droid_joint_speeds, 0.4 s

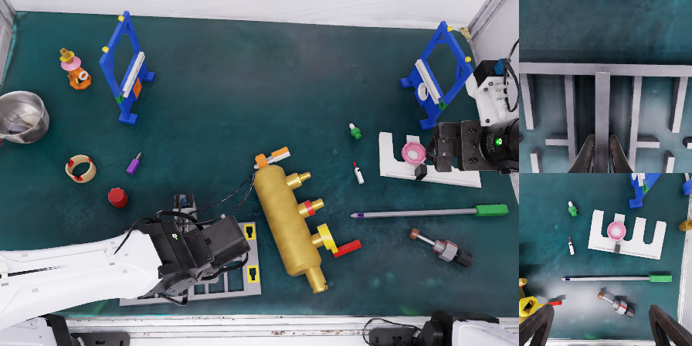R joints -3 71 75 -70 -1 -5, 271 -318 225, 40 0 -91, -1 -100 0, 93. L joints -62 88 41 -38 -14 -65, 153 110 15, 27 3 -96, 7 -100 -1, 11. Camera -14 21 724, 44 -5 -90, -2 -100 5

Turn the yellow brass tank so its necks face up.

[0.00, 0.00, 0.00, 0.00, 0.00, 0.00, 0.00, 0.00, -0.13, 0.20, -0.32, 0.00, 0.00, 1.00]
